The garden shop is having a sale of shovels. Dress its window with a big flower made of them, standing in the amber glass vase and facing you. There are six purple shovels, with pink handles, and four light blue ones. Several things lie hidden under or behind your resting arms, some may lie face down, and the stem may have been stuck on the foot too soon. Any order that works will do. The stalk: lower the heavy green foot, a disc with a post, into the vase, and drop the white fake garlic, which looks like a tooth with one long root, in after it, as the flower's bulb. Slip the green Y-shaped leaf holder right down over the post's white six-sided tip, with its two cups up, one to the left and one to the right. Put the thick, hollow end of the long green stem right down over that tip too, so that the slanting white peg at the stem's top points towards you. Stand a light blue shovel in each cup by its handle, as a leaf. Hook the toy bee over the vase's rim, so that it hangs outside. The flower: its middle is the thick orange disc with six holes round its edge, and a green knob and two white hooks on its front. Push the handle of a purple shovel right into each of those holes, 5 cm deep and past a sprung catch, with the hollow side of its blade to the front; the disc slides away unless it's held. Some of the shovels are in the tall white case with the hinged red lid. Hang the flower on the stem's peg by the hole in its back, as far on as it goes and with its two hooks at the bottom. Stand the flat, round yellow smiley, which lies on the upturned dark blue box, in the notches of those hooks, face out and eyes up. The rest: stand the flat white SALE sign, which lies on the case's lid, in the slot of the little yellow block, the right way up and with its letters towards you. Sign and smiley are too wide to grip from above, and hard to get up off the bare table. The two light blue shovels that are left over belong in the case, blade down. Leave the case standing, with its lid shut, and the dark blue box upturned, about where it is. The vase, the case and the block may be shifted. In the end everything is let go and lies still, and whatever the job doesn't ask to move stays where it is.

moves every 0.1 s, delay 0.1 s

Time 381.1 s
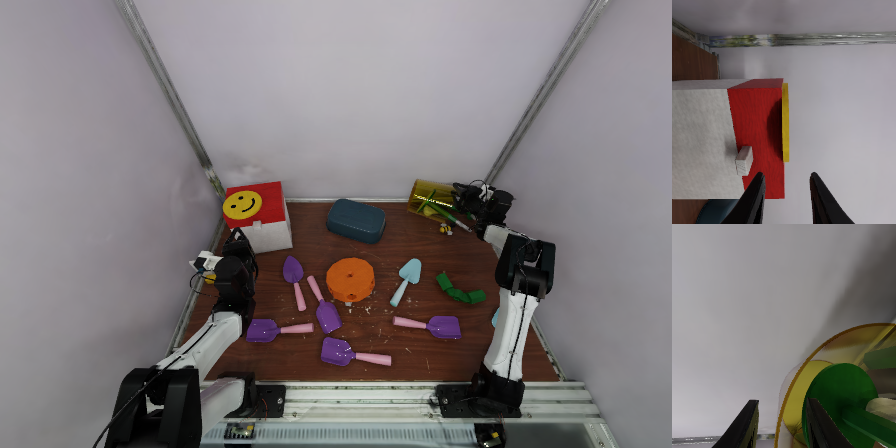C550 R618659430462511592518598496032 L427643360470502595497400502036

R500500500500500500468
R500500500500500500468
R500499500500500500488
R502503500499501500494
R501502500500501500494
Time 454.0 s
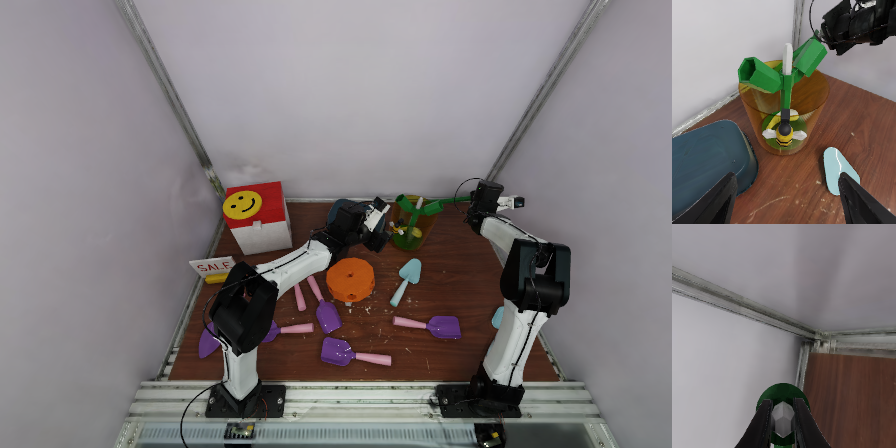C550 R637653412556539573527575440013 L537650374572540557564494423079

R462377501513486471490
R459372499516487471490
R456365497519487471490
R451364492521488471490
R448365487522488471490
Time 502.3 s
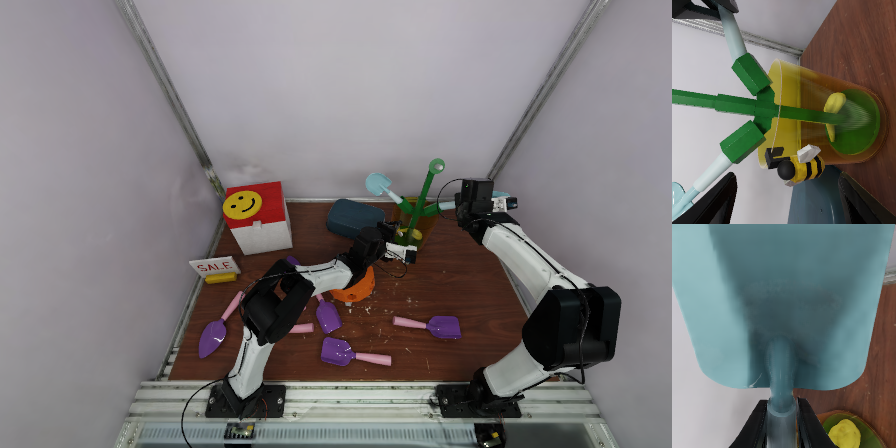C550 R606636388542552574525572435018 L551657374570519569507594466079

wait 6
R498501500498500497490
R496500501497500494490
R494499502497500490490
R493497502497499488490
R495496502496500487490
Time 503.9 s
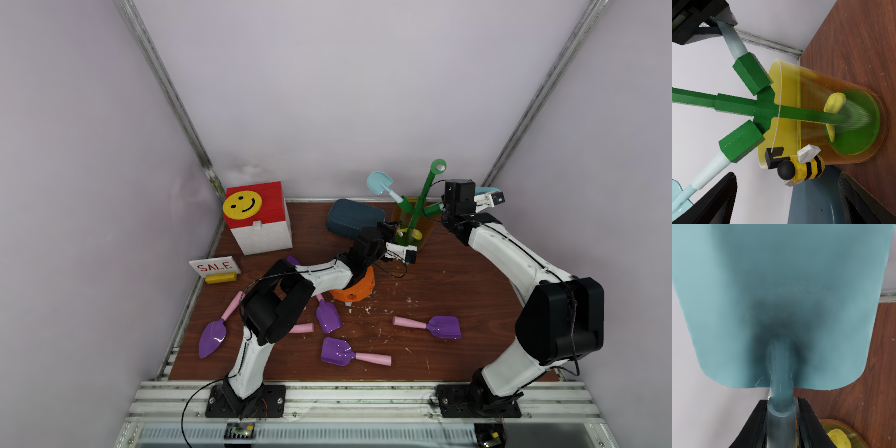C550 R600637390550547573540562433018 L551657374570519569507594466079

R495497502497502489490
R498496501498502492490
R499497501499502494490
R498499501499502495490
R496501501499502495490
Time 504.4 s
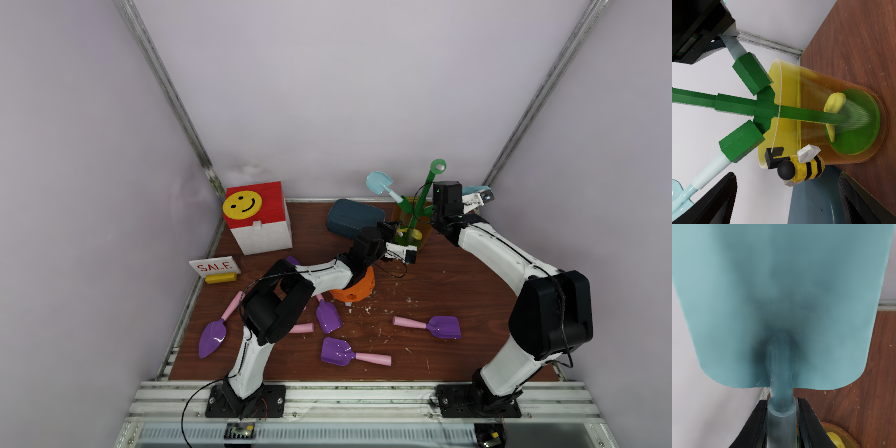C550 R596638391554543572546556431018 L551657374570519569507594466079

R495502501498502496490
R498501501498501497490
R500499500499501498490
hold
hold
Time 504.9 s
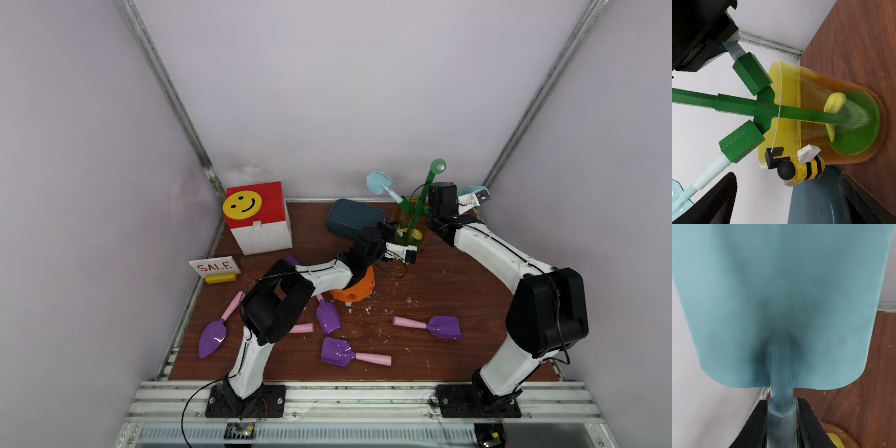C550 R595639391556542571547555431018 L551657374570519569507594466079

R501499501499501498522 L490497500494501500462
R501500501499501498522 L481494500488503500462
R493495492499501499518 L464489495478504499480
R485486483 L449478490470505498500
R476475472502500501510 L441467478465505495500
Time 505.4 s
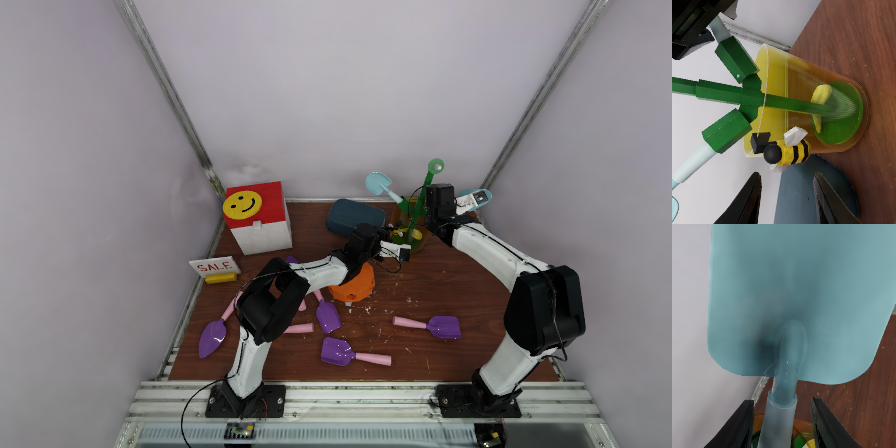C550 R594642390558543569548550428039 L545659376570529565505589455042

R474465463504500502510 L442471465461506494500
R480447452503500502505 L446481451458506493500
R486438445501499501500 L448490443455506493500
R489442438493494497500 L449490435454505492500
R488449434487488493500 L449488430453504491500
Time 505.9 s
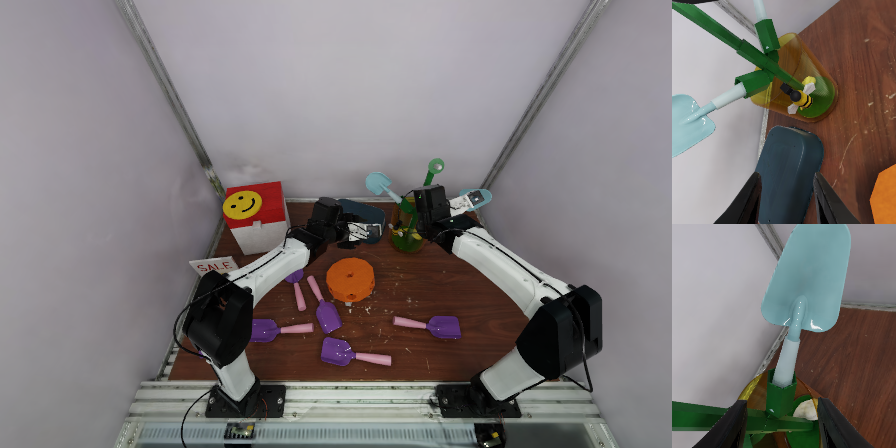C550 R582630377555544571554547430049 L522645370574545550512565425042

R487469436481483489500 L453485425453502489500
R487486440477479485500 L457482421454501488500
R487500448474477484500 L463480419454500486500
R486507452474475484500 L467478417454499485500
R486510456475474485500 L473476419455498484500
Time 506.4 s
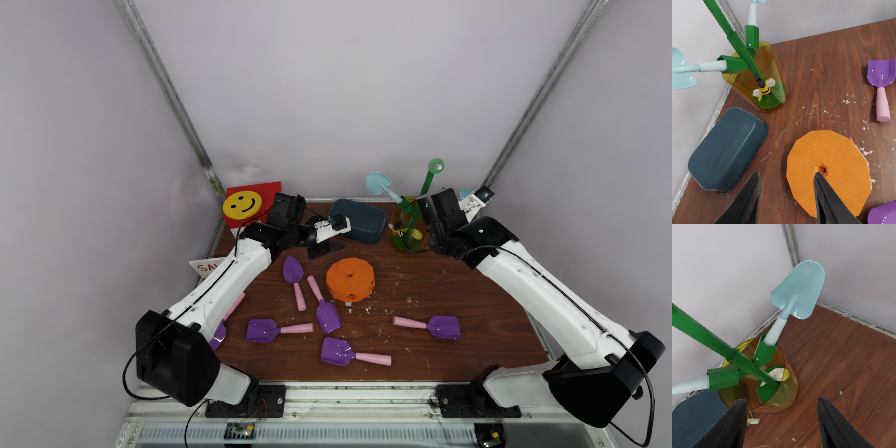C550 R575620356546552572575521437049 L503636350580552530521523405042

R486510457476473485500 L477475420455497483500
R487513458476472486500 L483475423456496482500
R487518459476471485500 L486476426456495481500
R488521459476471485500 L493478432456494481500
R489523459476470485500 L498479438456494480500
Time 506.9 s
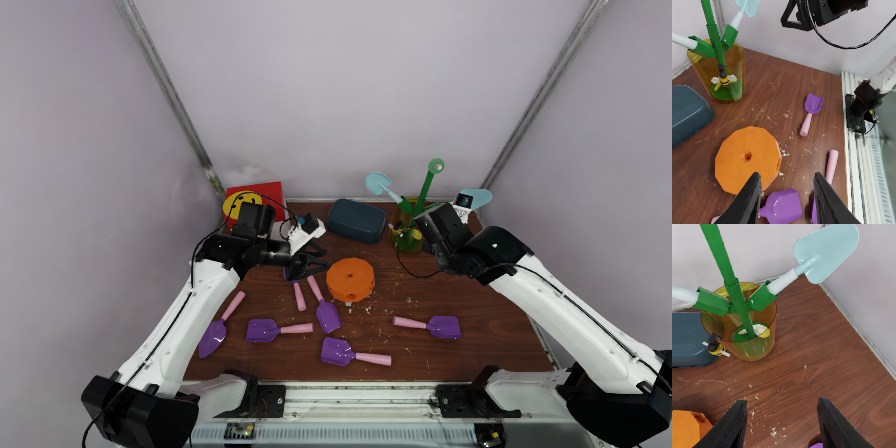C550 R569625343535564568592487464049 L494627327588544516528476407042

R490523460477470486500 L510486452458495481500
R491523460478470487500 L520491464461496482500
R490523460478470487500 L531494480470497483500
R490524460479469487500 L537493492479498484500
R491525460479469488500 L526489499488498488500
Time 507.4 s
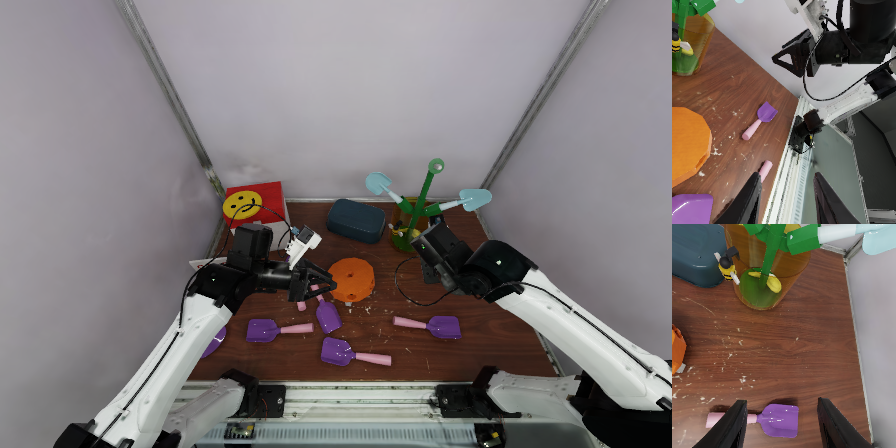C550 R564634330526575560593463506049 L500626313595531506526434429042

R493525460479469488500 L513486502495497491500
R494524461479469489500 L504488502499497495500
R494525462479468489500 L501495499499499497500
R494527462479468489500 L500498496
R493528463479468490500 L499500495
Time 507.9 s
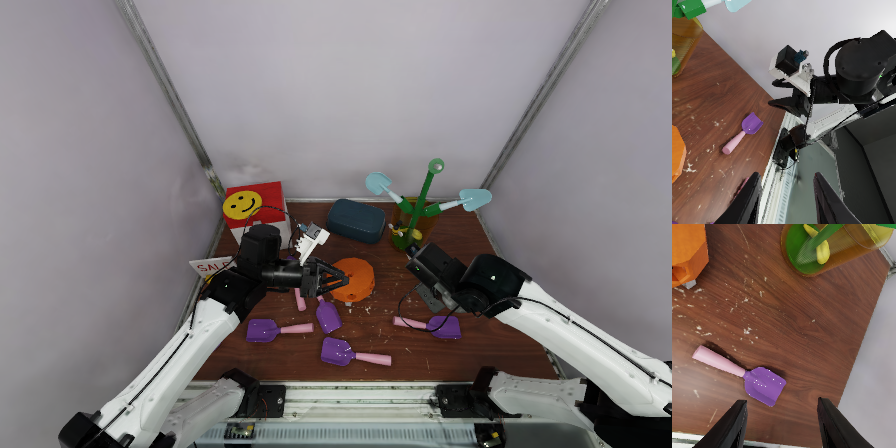C550 R561643318521584550576454546049 L506624314597523506521428434042

R491530465479467491500 L499500494
R491531467479467491500 L499500495
R487537471479467492500 L500499496
R483543475479467493500 L500500497
R477556486481470494500
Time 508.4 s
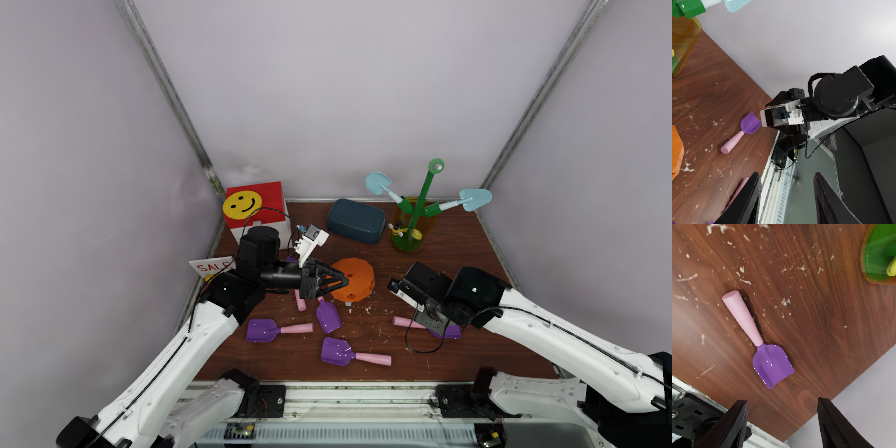C550 R558656306519592534537461584049 L505623314597523506521427435042

R471565497483473497500
R472558506488481501500
R473548511493488504500
R479526509497494507500
R486511505499498507500
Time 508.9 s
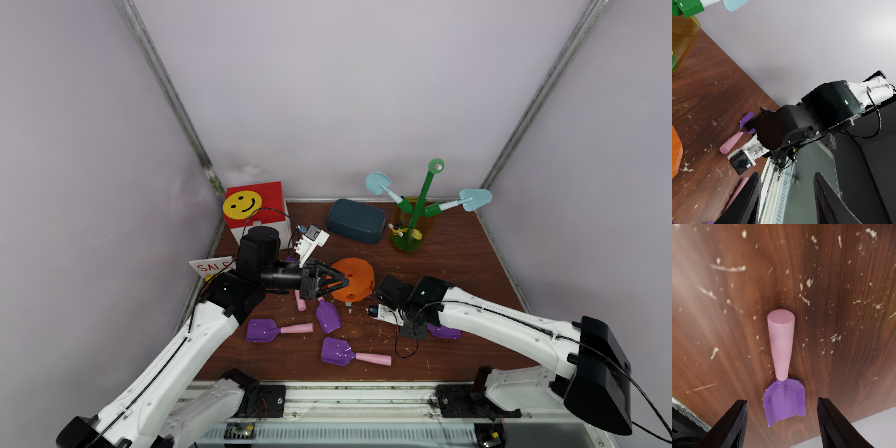C550 R552678306521595523508475596049 L505623313597522506521427435042

R492503500499500507500
R496501496498501505500
R498501494497501504500
R500501493497502503500
R500501494497502503500
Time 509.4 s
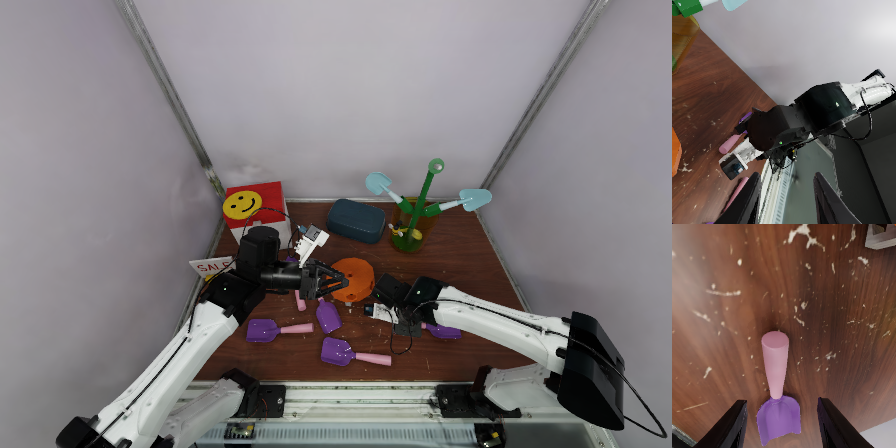C550 R549680308517595524507474596049 L505623313597522505520427435042

R500499496499501502500
R500498498
R500498499
hold
hold
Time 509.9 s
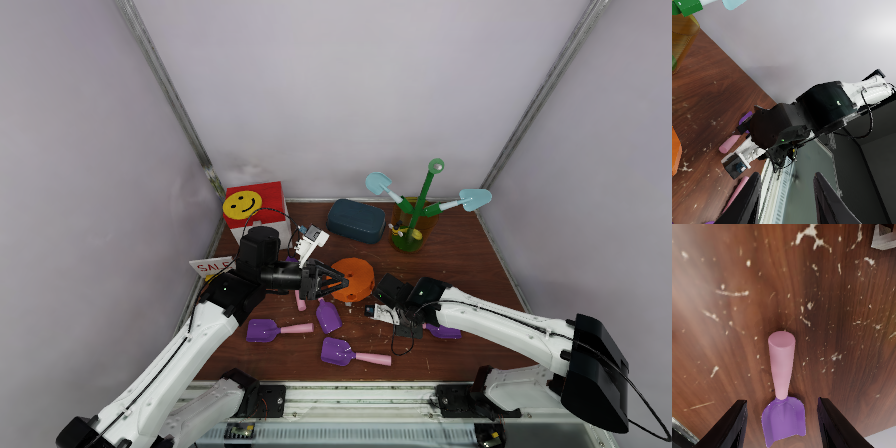C550 R549680307515596523508476597049 L505624313597522505520427435042

hold
R502509501
R504518503
R504525505
R502525508
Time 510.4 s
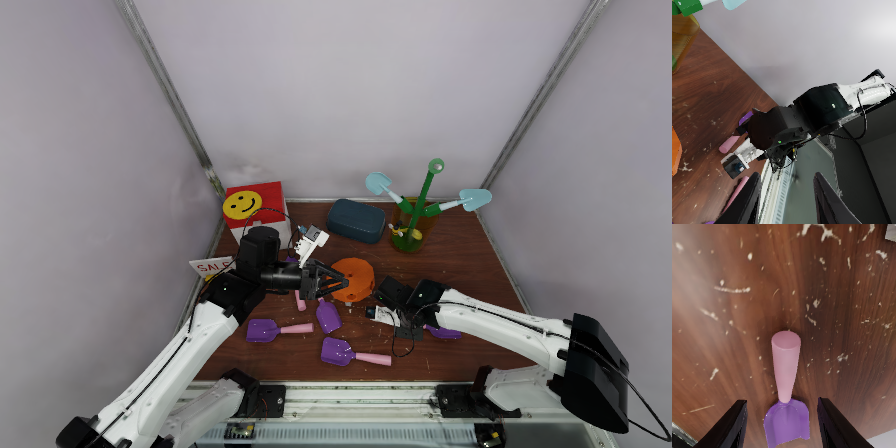C550 R551683306516596522509476597049 L505624313597522505520427435042

R499522509
R498520509
R497515508
R497513507
R497512506
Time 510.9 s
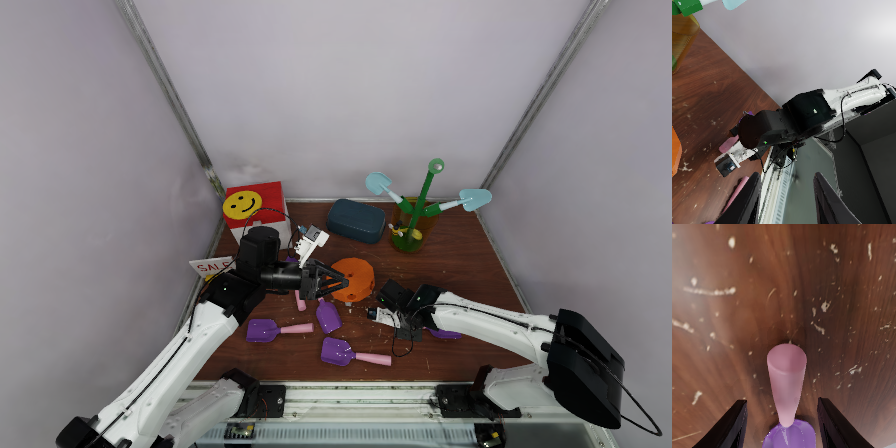C550 R552690307516596523511476596049 L505624313597522505520427435042

R499513505
R500513504
R500513504
R499511504
R499509503
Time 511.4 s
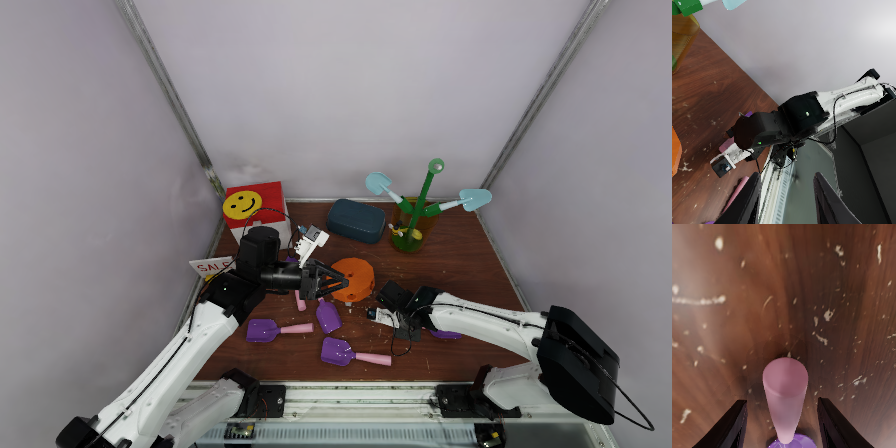C550 R552694309515596523510475596049 L505624313597522505520427435042

R499506503
R500505502
R500504502
R500505501
R500504501
